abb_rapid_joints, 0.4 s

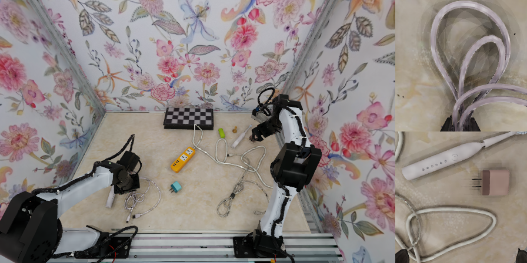R joints -14 125 121 -75 -10 -43, 458 -385 138, 22 13 -97, 50 -87 0, 91. L joints -19 82 43 -45 -6 -35, 228 248 24, 13 8 -99, 28 -96 -4, 16. Camera -57 -57 796, 63 -1 -77, 0 -100 1
T_ROB_R: MoveAbsJ [-13.7,124.6,120.8,-75.2,-10.2,-42.8], vmax, fine, tool0;
T_ROB_R: g_MoveTo 90.8;
T_ROB_L: MoveAbsJ [-18.6,82.3,42.9,-45.3,-6.5,-34.5], vmax, fine, tool0;
T_ROB_L: g_MoveTo 15.6;

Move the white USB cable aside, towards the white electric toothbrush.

T_ROB_R: g_MoveTo 91.6;
T_ROB_L: MoveAbsJ [-18.6,83.6,40.8,-39.8,-4.8,-33.8], vmax, fine, tool0;
T_ROB_L: g_MoveTo 0.0;
